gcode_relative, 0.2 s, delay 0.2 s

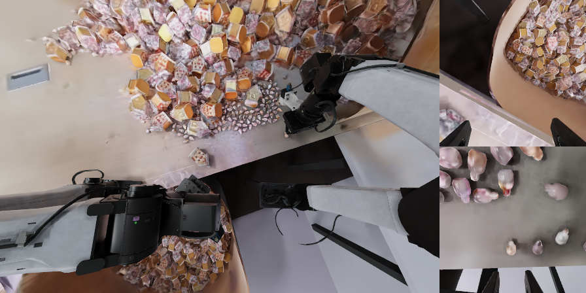R 226 -306 52, -16 -7 -99, 33 -94 1, 26. L -9 18 87, -8 -12 -99, -81 58 -1, 81. Camera 69 -57 528, 19 0 -98, 3 -100 1

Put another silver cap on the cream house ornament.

T1 G91 G1 X0.0 Y0.0 Z0.0 A0.0 B0.0 C0.0 S25.6
T2 G91 G1 X36.9 Y-11.2 Z-2.7 A2.7 B-2.5 C-0.2 S82.5
